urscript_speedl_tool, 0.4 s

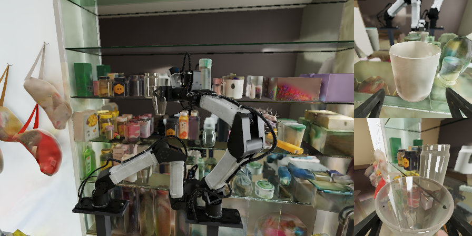R -69 71 896, -74 -1 67, 67 -1 74, 88. L 77 574 944, 6 5 100, 100 -1 -6, 94. Camera 637, 0 21 98, 100 0 0

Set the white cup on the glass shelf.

speedl(in_tool([-0.001, -0.001, 0.000, 0.00, 0.00, 0.00]), a=5) # right
rq_move(63) # right
speedl(in_tool([-0.007, 0.008, 0.038, 0.06, 0.04, -0.01]), a=5) # left
rq_move(0) # left
